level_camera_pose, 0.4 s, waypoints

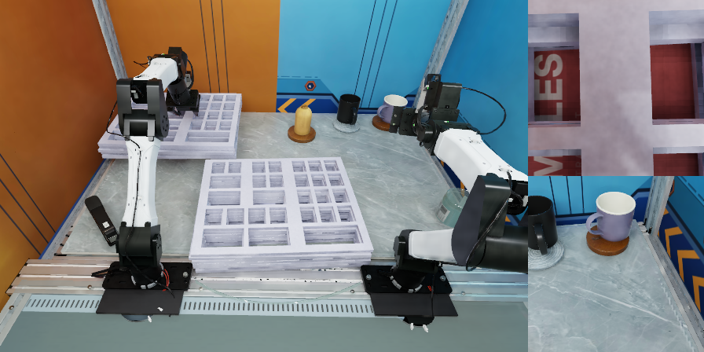R 409 434 715, 24 39 89, 97 -4 -24, 93. L -264 563 959, 1 89 46, 100 0 -2, 60. Camera 676, 1 67 74, 100 -1 0
R602609429524539589597496476093 L434641490501589546600500498060

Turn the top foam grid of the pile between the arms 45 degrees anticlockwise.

R602608429524539589597496476093 L436631488500589546600501498060
